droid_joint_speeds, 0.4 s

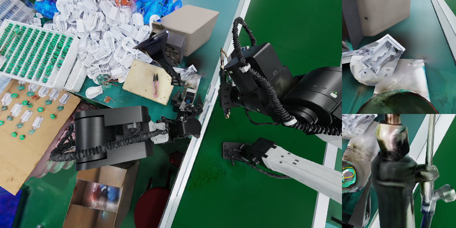R joints 45 65 57 -61 15 33, 202 -166 160, 42 7 -90, 17 -99 1, 32. L joints -78 127 46 55 -62 -24, 234 -62 31, 95 -22 -20, -22 -98 1, 84. Camera 51 0 552, 17 3 -99, 5 -100 -2

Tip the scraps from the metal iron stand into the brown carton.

[0.00, 0.00, 0.00, 0.00, 0.00, 0.00, 1.00, 0.00, 0.00, 0.00, 0.00, -0.01, 0.00, 0.12]
